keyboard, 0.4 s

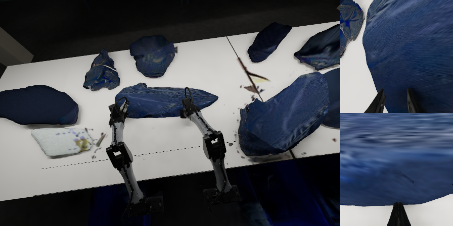R 65 946 457, -14 91 38, 99 13 4, 2. L -438 925 503, -23 64 73, 77 58 -27, 34. Camera 967, -5 89 45, 100 6 0

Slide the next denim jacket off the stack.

R> d29 r50 s24 k1 e1 l1 z14 L> d7 r32 s23 z6
